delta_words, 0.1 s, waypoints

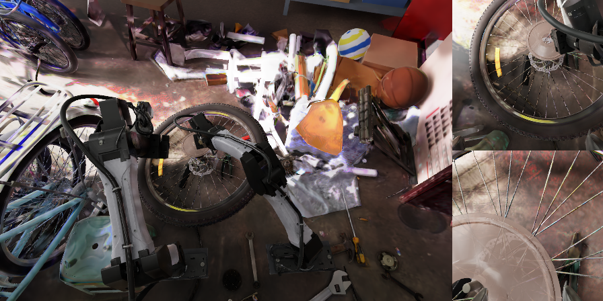R -104 867 617, -16 81 57, 96 -2 29, 52. L -227 580 394, 5 82 57, 100 0 -9, 89. Camera 1089, -1 84 54, 100 1 0

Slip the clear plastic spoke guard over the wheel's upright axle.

R left 6 down 12 away 1 ccw 1 tipright 1 close 5 L right 0 tipaway 0 open 1
